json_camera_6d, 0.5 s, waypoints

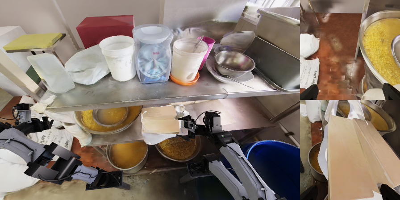R 173 161 673, -84 0 55, 21 -92 33, 91. L -577 102 616, -6 -28 96, 99 -11 3, 92. Camera 827, -2 -65 -76
{"right": {"position": [0.173, 0.161, 0.673], "rotation": [-0.502, -0.390, -0.772, 0.214, -0.921, 0.326], "gripper": 0.091}, "left": {"position": [-0.577, 0.102, 0.616], "rotation": [-0.094, -0.953, -0.289, 0.994, -0.107, 0.027], "gripper": 0.092}}

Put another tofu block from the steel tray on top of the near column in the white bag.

{"right": {"position": [0.182, 0.127, 0.696], "rotation": [-0.553, -0.442, -0.706, 0.354, -0.892, 0.281], "gripper": 0.092}, "left": {"position": [-0.577, 0.102, 0.616], "rotation": [-0.095, -0.952, -0.290, 0.994, -0.107, 0.026], "gripper": 0.092}}
